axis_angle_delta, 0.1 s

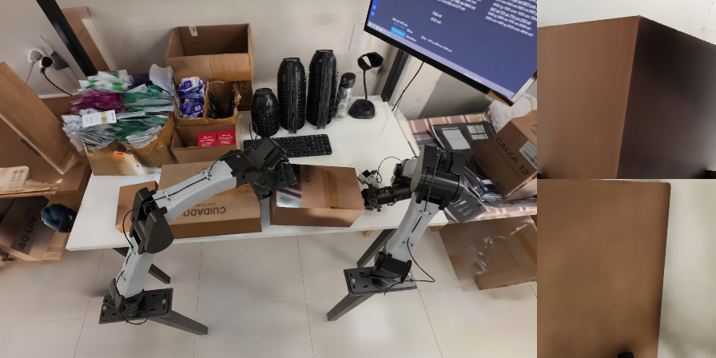R 259 -353 33, 9 88 -47, -4 -47 -88, 0. L 285 -105 154, 21 -49 -85, 9 -85 52, 92. Camera -179 -32 907, 55 -3 -83, -10 -99 -3

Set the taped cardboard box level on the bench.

right position: 1.0 1.0 1.6; rotation: 0.91 0.03 -0.41 6.1
left position: -2.5 -1.7 1.9; rotation: -0.77 0.32 -0.55 4.6
